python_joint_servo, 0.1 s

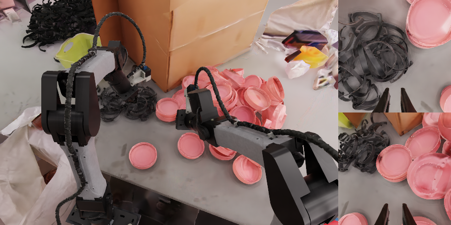R joints 40 102 63 -2 -4 20, 366 90 112, 54 53 -65, 46 -83 -30, 21. L joints 14 106 86 -57 13 45, 394 287 113, 27 -17 -95, -55 -84 0, 17. Camera -109 -8 717, 61 18 -77, 29 -96 0
right.servo_j([0.693, 1.784, 1.099, -0.028, -0.067, 0.353])
right.gripper.move(0.021)
left.servo_j([0.237, 1.849, 1.496, -0.992, 0.231, 0.790])
left.gripper.move(0.017)

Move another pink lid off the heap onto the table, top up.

right.servo_j([0.588, 1.831, 1.073, 0.135, -0.103, 0.370])
right.gripper.move(0.022)
left.servo_j([0.184, 1.961, 1.524, -0.913, 0.254, 0.815])
left.gripper.move(0.018)
